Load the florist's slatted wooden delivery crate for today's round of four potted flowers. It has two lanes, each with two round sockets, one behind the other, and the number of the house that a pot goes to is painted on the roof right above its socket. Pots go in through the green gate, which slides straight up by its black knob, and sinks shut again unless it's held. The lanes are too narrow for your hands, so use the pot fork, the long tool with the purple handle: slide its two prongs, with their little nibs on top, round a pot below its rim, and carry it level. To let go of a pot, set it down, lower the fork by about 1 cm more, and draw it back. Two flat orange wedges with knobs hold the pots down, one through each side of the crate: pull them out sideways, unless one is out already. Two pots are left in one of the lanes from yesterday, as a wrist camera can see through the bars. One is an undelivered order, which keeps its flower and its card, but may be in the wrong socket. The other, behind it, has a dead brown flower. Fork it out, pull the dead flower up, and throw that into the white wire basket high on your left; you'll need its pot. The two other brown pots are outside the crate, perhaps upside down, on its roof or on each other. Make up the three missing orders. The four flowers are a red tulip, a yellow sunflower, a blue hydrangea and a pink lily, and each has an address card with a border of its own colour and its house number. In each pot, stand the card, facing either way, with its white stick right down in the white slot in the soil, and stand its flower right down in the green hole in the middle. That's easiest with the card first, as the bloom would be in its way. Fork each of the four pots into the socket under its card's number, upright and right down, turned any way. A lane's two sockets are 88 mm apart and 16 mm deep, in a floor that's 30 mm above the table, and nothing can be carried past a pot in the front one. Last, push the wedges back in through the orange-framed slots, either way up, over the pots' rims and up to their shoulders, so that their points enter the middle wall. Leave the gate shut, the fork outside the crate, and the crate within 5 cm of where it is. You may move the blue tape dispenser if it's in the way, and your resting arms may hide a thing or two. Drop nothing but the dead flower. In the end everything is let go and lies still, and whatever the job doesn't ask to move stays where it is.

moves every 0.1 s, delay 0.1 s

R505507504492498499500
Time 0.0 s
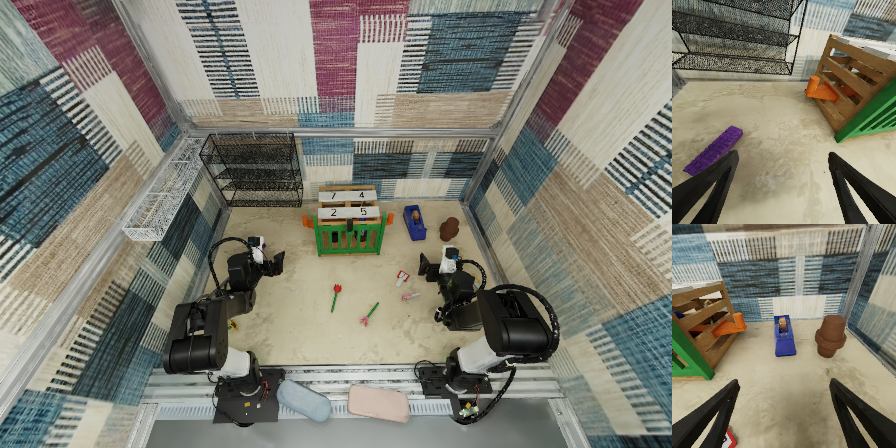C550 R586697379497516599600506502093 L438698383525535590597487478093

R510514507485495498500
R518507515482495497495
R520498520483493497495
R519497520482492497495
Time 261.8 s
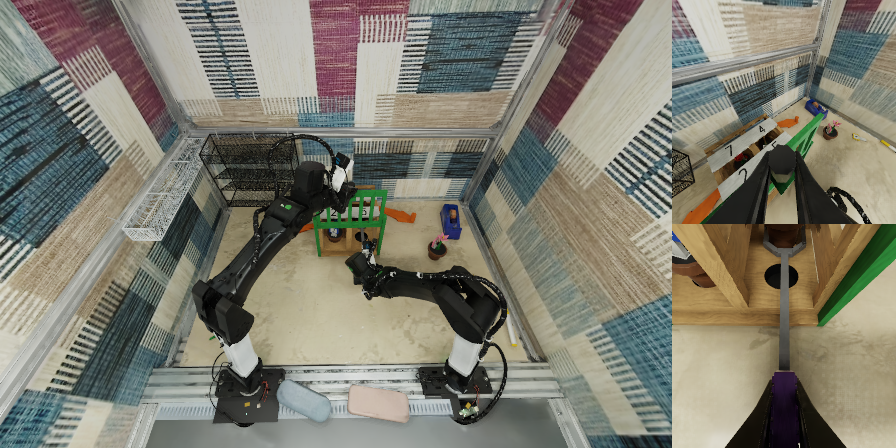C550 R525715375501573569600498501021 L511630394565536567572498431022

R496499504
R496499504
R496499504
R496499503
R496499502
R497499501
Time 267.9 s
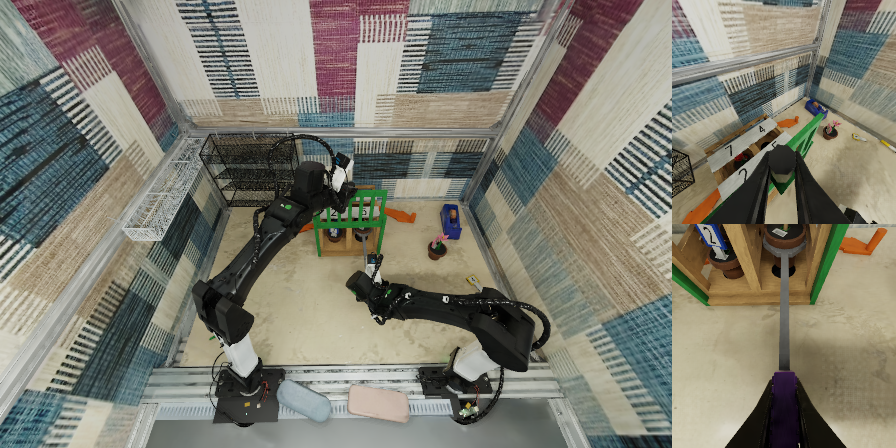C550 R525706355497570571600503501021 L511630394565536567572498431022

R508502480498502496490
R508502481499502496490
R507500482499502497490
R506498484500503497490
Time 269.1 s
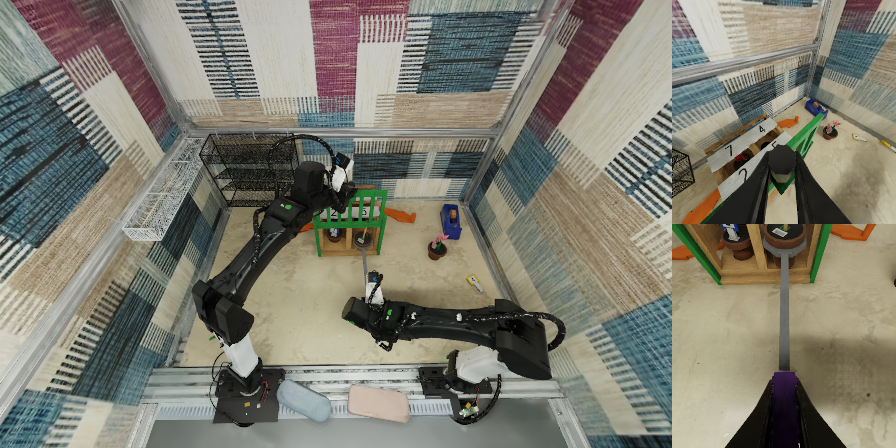C550 R524703338496572570600504502021 L511630394565536567572498431022

R509501488500502495490
R509500488501502495490
R509499489501502495490
R510499489501502495490
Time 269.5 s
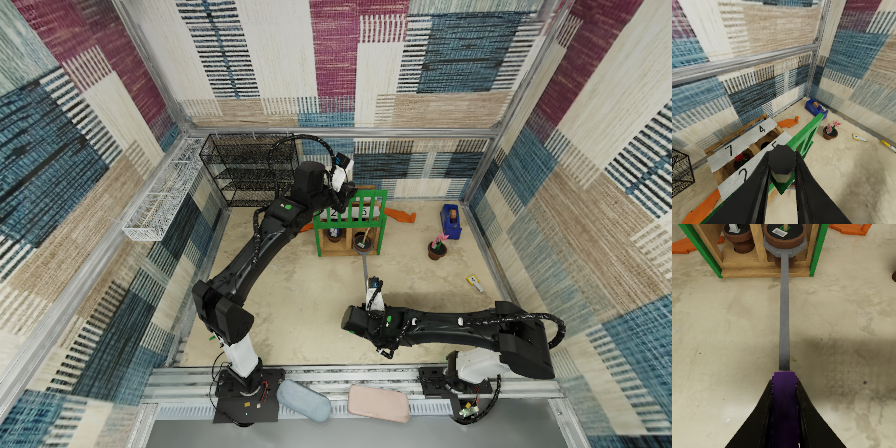C550 R524704333496572569600503502021 L511630394565536567572498431022

R510499490501502495490
R509499490501502495490
R508497491502502496490
R506494491502502497490
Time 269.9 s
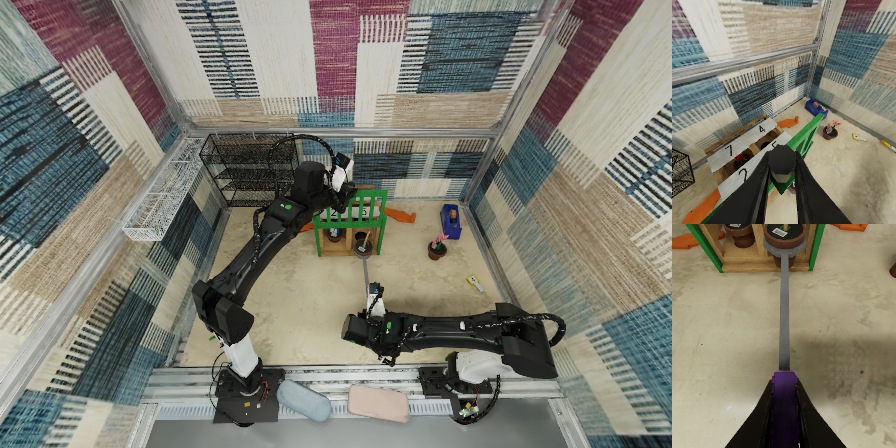C550 R524704329496573569600503502021 L511630394565536567572498431022

R506494490502500495490
R506494488502499494490
R500488486502495492490
R494481484502492492490
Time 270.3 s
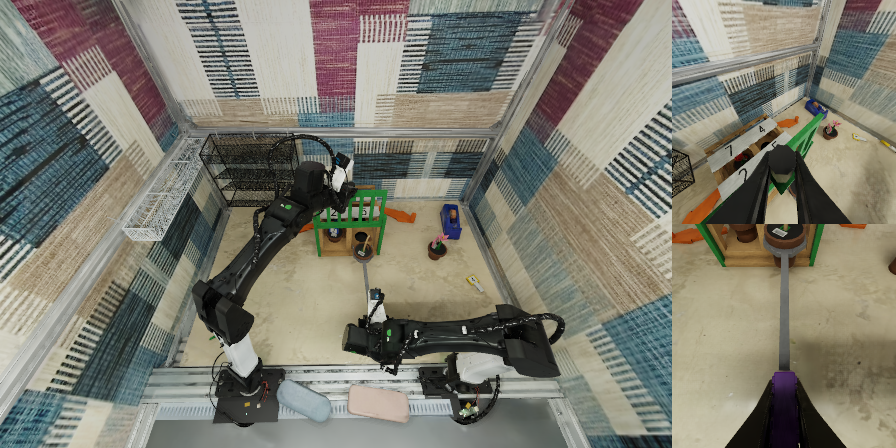C550 R524703324495573568600502505021 L511630394565536567572498431022

R483469481503488493490
R476462477503485494490
R466459477503482497490
R460460478504480499490
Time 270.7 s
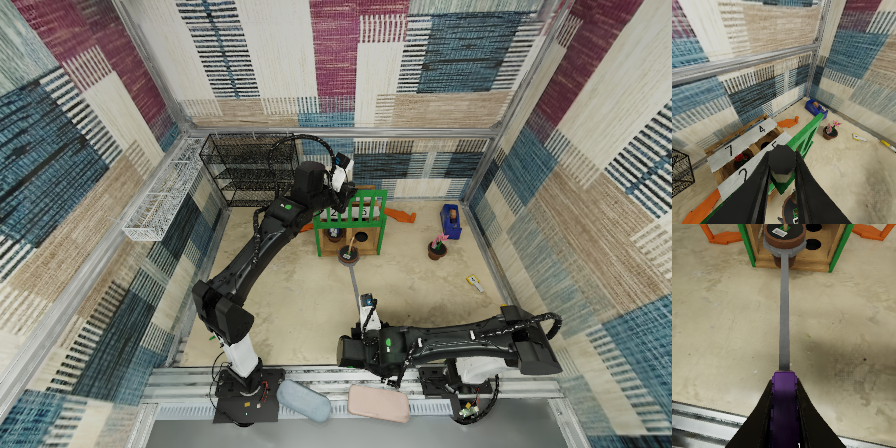C550 R514691316482572567598506520021 L511630394565536567572498431022

R463481489504480498490
R466502496505480496490
R469524504505479495490
R469537507504478494490
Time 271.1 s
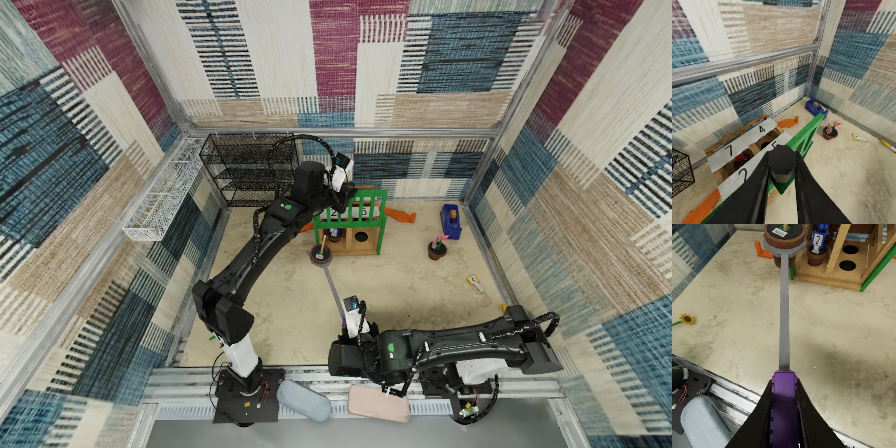C550 R503686312466568565592509538021 L511630394565536567572498431022

R469543512503476495490
R464541513502474497490
R469533521502476499490
R475526528502479501490
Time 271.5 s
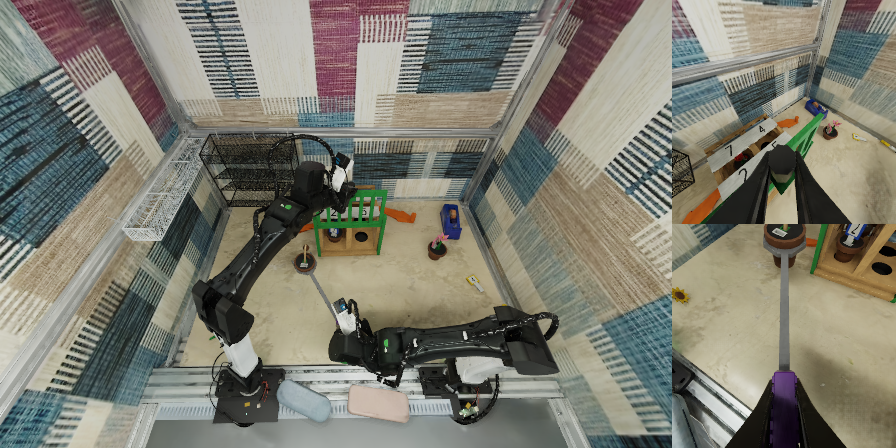C550 R499699318459569560584502555021 L511630394565536567572498431022

R480519530502482502490
R482513533502484503490
R482511535502484503490
R483510536502485503490
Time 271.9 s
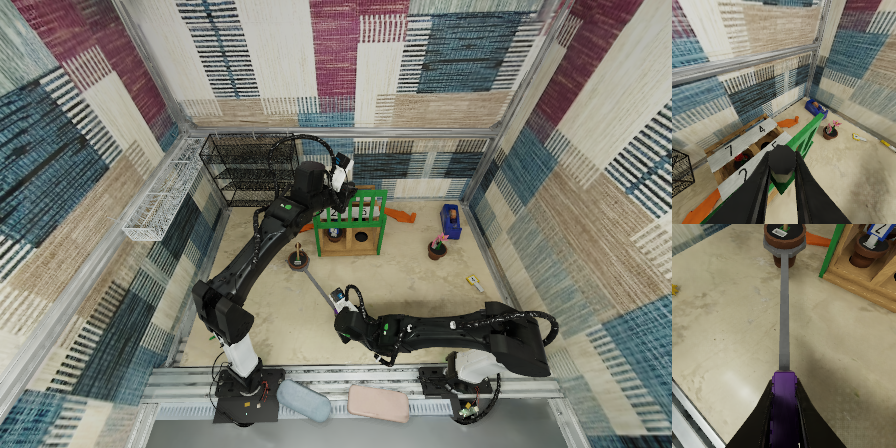C550 R499704331454568557578502562021 L511630394565536567572498431022

R486511537502486503490
R488513535502487503490
R489513532501488502490
R488509519501489502490
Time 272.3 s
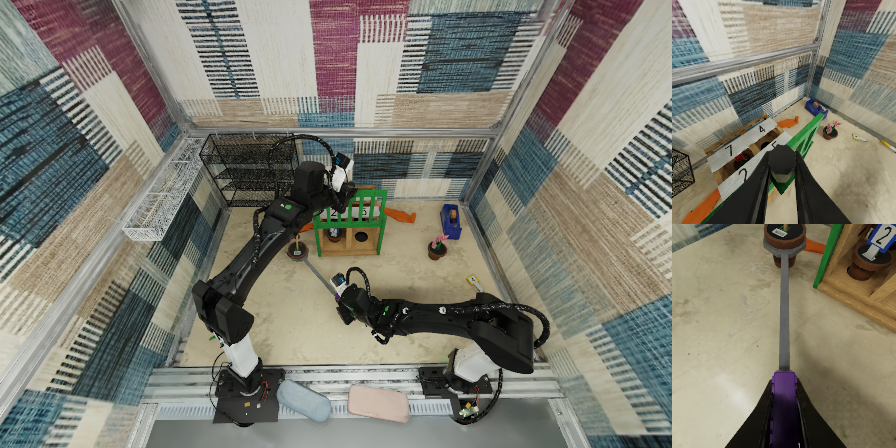C550 R500708344452568555576501565021 L511630394565536567572498431022

R488511513500491502490
R488511511499492502490
R489512511499493502490
R490514509498494500490
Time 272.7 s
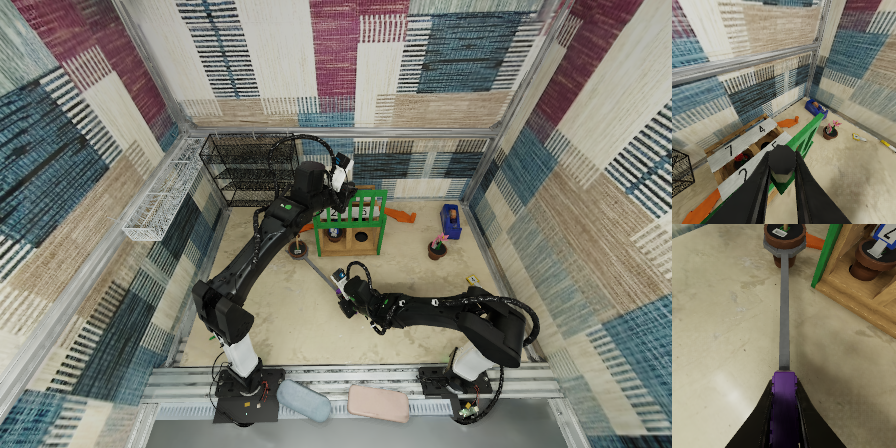C550 R501712348451569553574500568021 L511630394565536567572498431022

R488512505498495501490
R485510502498495501490
R485508502498495502490
R487507502498495502490
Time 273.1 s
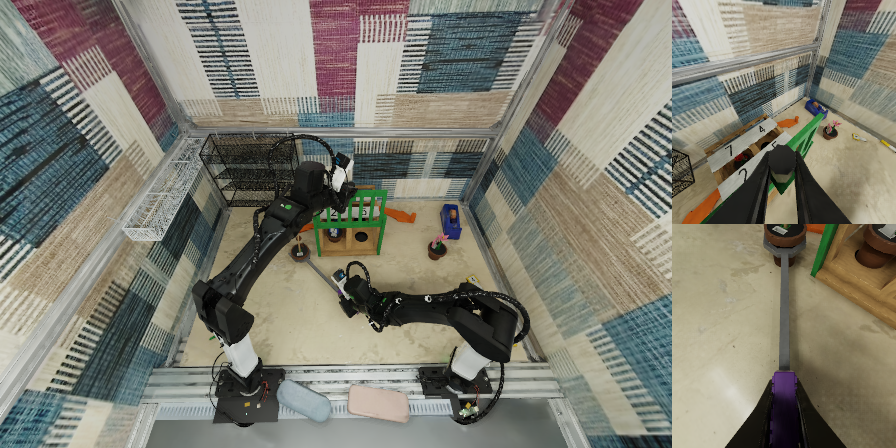C550 R502716348453571552573499568021 L511630394565536567572498431022

R489509501498495501490
R490511500497495500490
R491512499497495500490
R490510499497495500490
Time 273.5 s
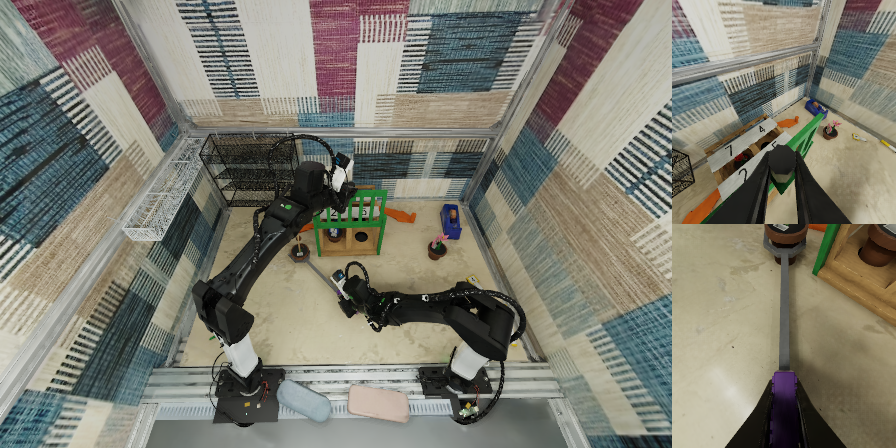C550 R501717348454572551573499568021 L511630394565536567572498431022

R490507500498495501490
R490506500498495501490
R490506500498495502490
R490506500498496502490
